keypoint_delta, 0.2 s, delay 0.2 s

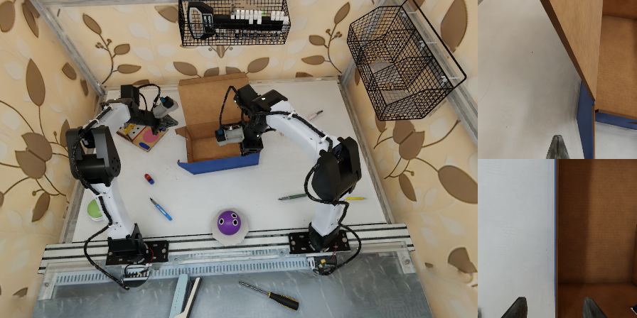R 6 732 440, -31 95 0, -16 -5 99, 45. L -258 790 590, 73 62 27, 35 -1 -94, 0. Camera 889, -1 88 48, 100 1 0

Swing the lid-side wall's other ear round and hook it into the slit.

R497516504506501493506503503 L503518502508489500509488501
